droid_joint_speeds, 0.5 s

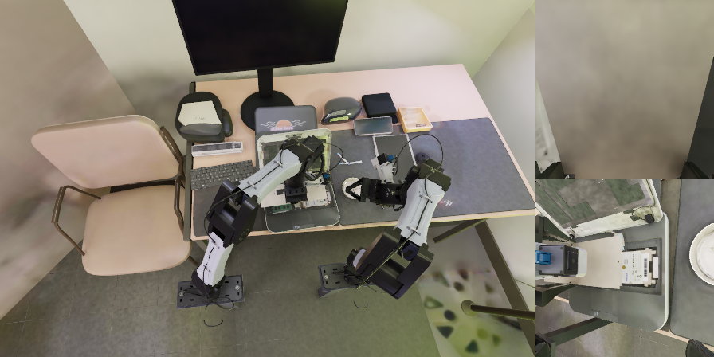R joints -42 73 58 -80 -45 -36, 212 -260 178, 43 56 -70, 3 -79 -61, 92. L joints -47 121 104 -73 0 42, 277 -72 91, 1 0 -100, -100 -1 -1, 76. Camera -113 38 968, 46 -3 -89, -11 -99 -2

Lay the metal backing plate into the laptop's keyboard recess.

[0.00, 0.00, 0.00, 0.00, 0.00, 0.00, 0.00, -0.03, 0.07, -0.13, 0.21, 0.00, 0.00, 0.24]
